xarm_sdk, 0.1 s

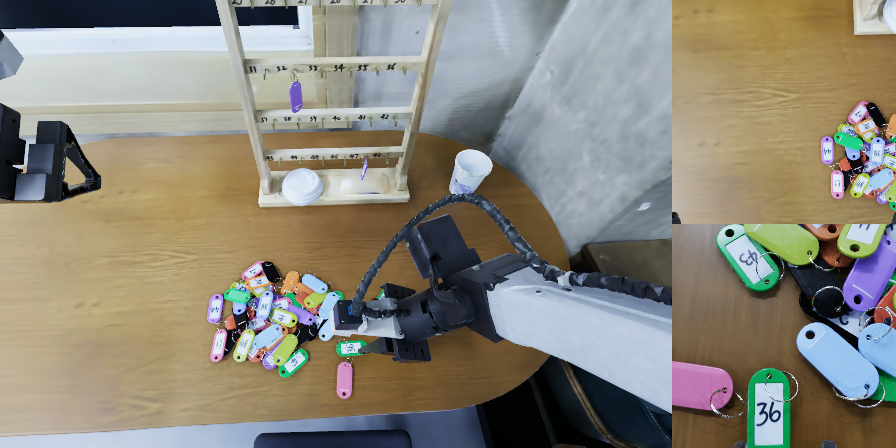R 199 -49 31, -2 61 -79, 100 7 3, 33. L 269 273 310, 46 0 -89, 0 -100 0, 93. Camera 55 3 548, 56 -2 -83, -2 -100 1
right.set_servo_cartesian([199.3, -49.1, 30.6, 178.0, -37.6, 95.2])
right.set_gripper_position(299)
left.set_servo_cartesian([268.9, 272.7, 310.0, 179.7, -27.4, 0.1])
left.set_gripper_position(849)

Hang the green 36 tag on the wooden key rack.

right.set_servo_cartesian([191.4, -48.9, 17.2, 179.7, -36.8, 94.4])
right.set_gripper_position(311)
left.set_servo_cartesian([268.8, 272.7, 310.2, 179.7, -27.5, 0.2])
left.set_gripper_position(850)
